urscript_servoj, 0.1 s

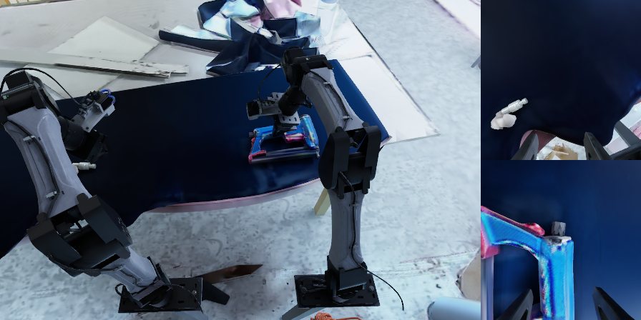R joints 11 126 125 -79 -18 -89, 446 -86 146, 9 34 -94, 97 16 16, 61. L joints 32 92 103 -86 17 59, 297 359 255, 36 -12 -92, -47 -88 -7, 46. Camera -118 22 831, 54 -1 -84, -2 -100 0
servoj([0.1980, 2.2076, 2.1881, -1.3747, -0.3087, -1.5450]) # right
rq_move(85) # right
servoj([0.5511, 1.5991, 1.7953, -1.4929, 0.3046, 1.0234]) # left
rq_move(129) # left

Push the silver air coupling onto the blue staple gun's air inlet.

servoj([0.1604, 2.2246, 2.3430, -1.5015, -0.3176, -1.2510]) # right
rq_move(83) # right
servoj([0.6544, 1.7777, 1.9474, -1.5694, 0.3464, 1.5178]) # left
rq_move(130) # left
